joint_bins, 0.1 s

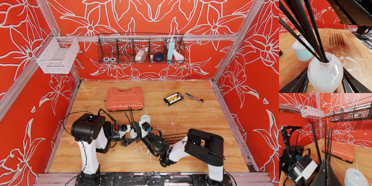R joints 68 112 39 80 29 0, 255 95 166, 79 60 10, 61 -79 -5, 2. L joints -11 114 16 73 67 24, 248 101 42, 20 -97 -17, -98 -20 0, 67. Camera -130 69 877, 65 0 -76, 0 -100 0

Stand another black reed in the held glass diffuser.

128 128 128 128 128 128 0 128 128 129 129 131 128 163
